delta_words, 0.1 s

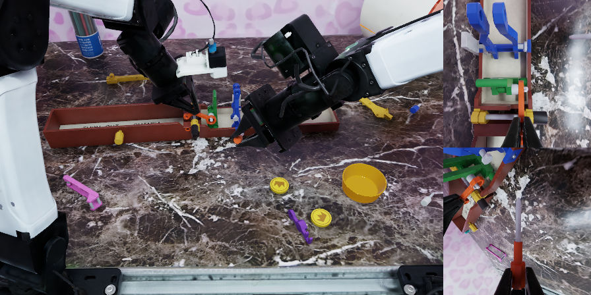R 24 446 454, -63 75 21, 55 62 -56, 12. L -66 467 564, 48 88 2, 6 -1 -100, 5. Camera 540, -2 72 70, 100 2 0

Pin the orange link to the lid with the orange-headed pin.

R right 0 tipaway 0 close 6 L up 3 away 7 tipaway 0 close 5
